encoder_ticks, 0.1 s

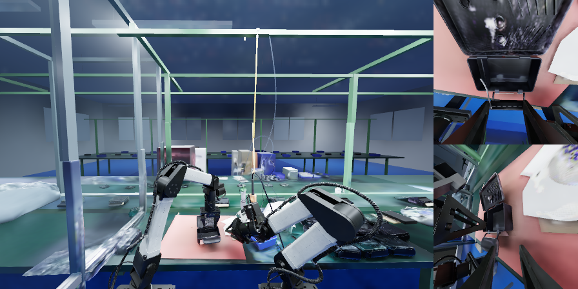R joints 32 59 10 15 -16 50, 220 -69 77, 54 66 -53, 9 -67 -74, 37. L joints -41 109 85 -70 2 -51, 251 36 91, -7 2 -100, 17 -98 -3, 52. Camera -417 4 562, 100 -1 -6, -1 -100 0
2409,2721,2166,2223,1865,2617,37,1584,3284,3016,1246,2069,1472,52

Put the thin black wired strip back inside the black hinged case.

2402,2714,2165,2253,1844,2616,38,1584,3280,2990,1298,2068,1456,46
